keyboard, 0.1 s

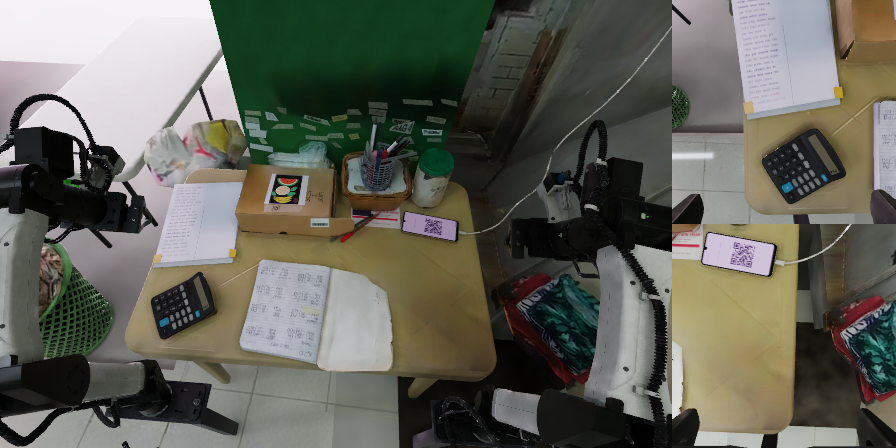R 374 576 348, 0 90 44, 100 2 -5, 94. L -409 569 402, 3 89 46, 100 1 -7, 94. Camera 877, 1 83 56, 100 -1 0

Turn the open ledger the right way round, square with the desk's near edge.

R> a10 f4 w3 q2 x8 L> d8 f6 s8 e1 x13
